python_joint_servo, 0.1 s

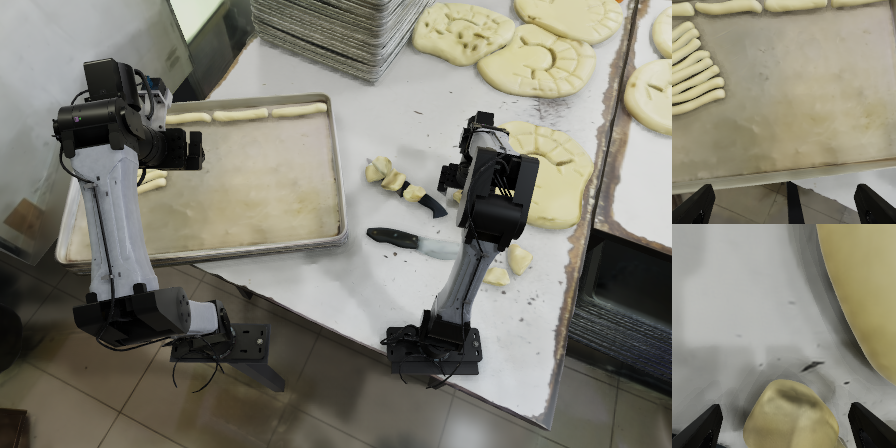R joints -14 116 78 -48 6 2, 372 -340 23, 6 -12 -99, -28 -95 9, 85. L joints 13 77 99 -85 6 11, 274 274 316, 47 0 -88, 1 -100 1, 94. Camera -174 -36 925, 46 2 -89, 1 -100 -1
right.servo_j([-0.246, 2.020, 1.365, -0.829, 0.098, 0.032])
right.gripper.move(0.085)
left.servo_j([0.230, 1.346, 1.720, -1.476, 0.113, 0.187])
left.gripper.move(0.094)

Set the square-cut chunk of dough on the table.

right.servo_j([-0.241, 1.953, 1.395, -0.885, 0.104, 0.036])
right.gripper.move(0.086)
left.gripper.move(0.095)
